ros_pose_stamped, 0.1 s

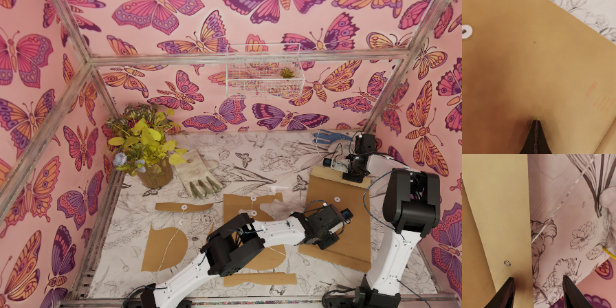R 482 -404 43, 44 -15 -89, 84 -27 46, 50. L 239 -266 17, 25 -59 -77, -92 -38 -1, 0. Camera -111 69 904, 63 1 -78, -1 -100 -2
right_pose: {position: {x: 0.4824, y: -0.4039, z: 0.0435}, orientation: {x: 0.786, y: 0.571, z: 0.138, w: 0.193}}
right_gripper: {position: 0.0499}
left_pose: {position: {x: 0.2392, y: -0.2655, z: 0.0171}, orientation: {x: 0.781, y: -0.523, z: 0.285, w: 0.186}}
left_gripper: {position: 0.0000}

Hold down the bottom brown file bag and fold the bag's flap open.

right_pose: {position: {x: 0.4831, y: -0.4039, z: 0.0464}, orientation: {x: 0.787, y: 0.570, z: 0.139, w: 0.190}}
right_gripper: {position: 0.0502}
left_pose: {position: {x: 0.2371, y: -0.2601, z: 0.0536}, orientation: {x: 0.784, y: -0.526, z: 0.276, w: 0.180}}
